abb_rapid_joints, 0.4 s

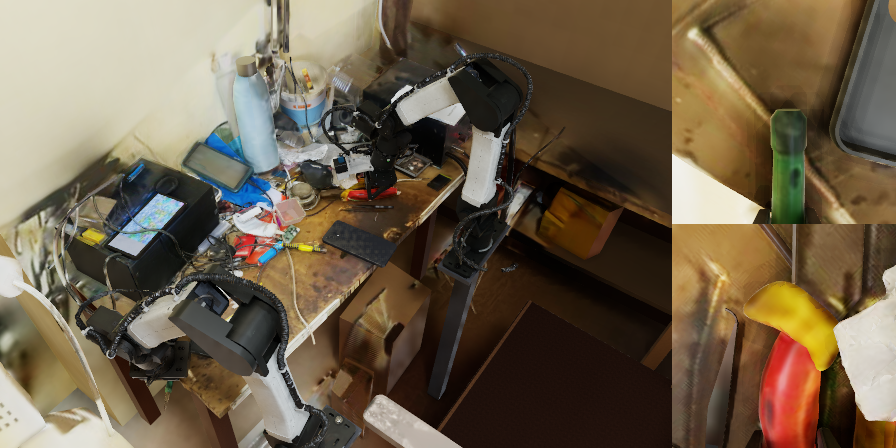R joints -5 93 48 -36 -11 -48, 288 -302 17, 17 17 -97, 70 -71 0, 26. L joints 12 101 57 -38 18 64, 322 326 15, 18 -27 -94, -81 -59 1, 16. Camera -270 593 1040, 40 -54 -74, -80 -60 0
T_ROB_R: MoveAbsJ [-4.8,92.5,47.9,-36.1,-10.8,-48.2], vmax, fine, tool0;
T_ROB_R: g_MoveTo 26.0;
T_ROB_L: MoveAbsJ [11.9,101.4,56.6,-38.0,17.5,64.5], vmax, fine, tool0;
T_ROB_L: g_MoveTo 15.9;

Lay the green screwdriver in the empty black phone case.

T_ROB_R: MoveAbsJ [0.7,82.2,42.9,-38.2,-7.4,-29.5], vmax, fine, tool0;
T_ROB_R: g_MoveTo 0.0;
T_ROB_L: MoveAbsJ [3.5,85.8,52.8,-40.6,11.0,32.9], vmax, fine, tool0;
T_ROB_L: g_MoveTo 0.0;
